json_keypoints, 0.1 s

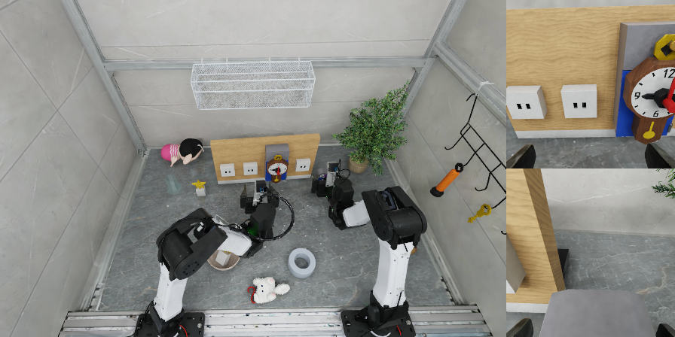R 506 -234 69, 96 7 -26, 7 -100 0, 87. L 399 37 148, 99 8 -6, 8 -100 -4, 85. Camera -132 49 879, 65 0 -76, -1 -100 -1
{"right": {"points": [390.6, -242.3, 100.0, 502.4, -180.8, 69.1, 509.9, -287.1, 68.6]}, "left": {"points": [280.1, 27.7, 155.2, 403.4, -15.0, 145.8, 395.5, 89.2, 149.6]}}

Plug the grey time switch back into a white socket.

{"right": {"points": [394.4, -243.3, 94.0, 505.8, -182.4, 60.8, 513.0, -288.7, 60.7]}, "left": {"points": [269.3, 106.5, 163.3, 391.3, 65.8, 146.8, 384.6, 163.6, 147.8]}}
